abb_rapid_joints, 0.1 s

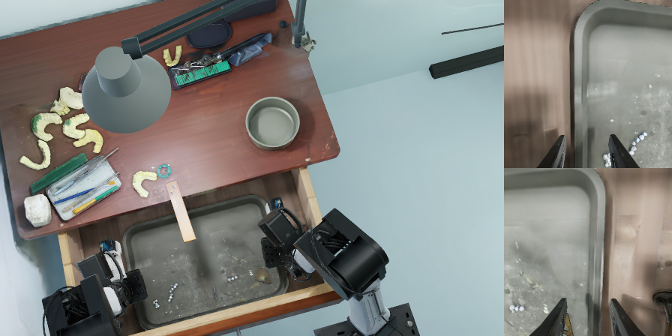R joints 26 113 26 17 0 28, 252 -106 -107, 31 16 -94, -1 -99 -17, 43. L joints 10 110 24 12 13 7, 258 238 -104, 31 -17 -94, -1 -99 17, 42. Camera 9 19 1354, 29 -8 -95, -27 -96 0
T_ROB_R: MoveAbsJ [26.0,112.7,26.0,16.9,0.1,27.9], vmax, fine, tool0;
T_ROB_R: g_MoveTo 42.9;
T_ROB_L: MoveAbsJ [9.8,110.3,24.3,12.1,12.7,6.7], vmax, fine, tool0;
T_ROB_L: g_MoveTo 42.2;

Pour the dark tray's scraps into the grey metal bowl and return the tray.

T_ROB_R: MoveAbsJ [26.0,112.7,25.8,17.0,0.1,28.0], vmax, fine, tool0;
T_ROB_R: g_MoveTo 42.7;
T_ROB_L: MoveAbsJ [9.8,110.5,24.4,12.2,12.7,6.7], vmax, fine, tool0;
T_ROB_L: g_MoveTo 42.3;
